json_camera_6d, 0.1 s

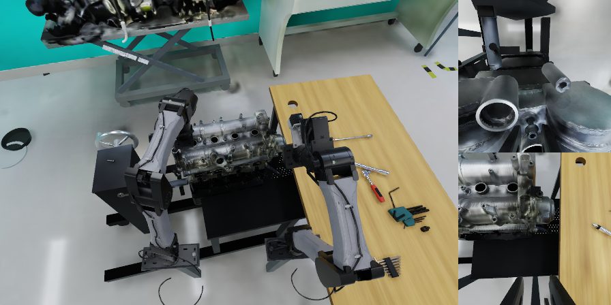R 195 -1 759, -9 -9 99, 98 -17 8, 27. L -171 -31 924, -12 40 91, -20 -91 37, 22. Camera 981, -2 -51 -86
{"right": {"position": [0.195, -0.001, 0.759], "rotation": [-0.163, -0.982, -0.100, 0.982, -0.171, 0.078], "gripper": 0.027}, "left": {"position": [-0.171, -0.031, 0.924], "rotation": [-0.972, 0.141, -0.188, -0.203, -0.907, 0.368], "gripper": 0.022}}

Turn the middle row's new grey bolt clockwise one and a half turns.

{"right": {"position": [0.195, -0.001, 0.759], "rotation": [-0.163, -0.982, -0.100, 0.982, -0.171, 0.078], "gripper": 0.027}, "left": {"position": [-0.171, -0.031, 0.922], "rotation": [-0.965, 0.178, -0.195, -0.238, -0.903, 0.357], "gripper": 0.022}}
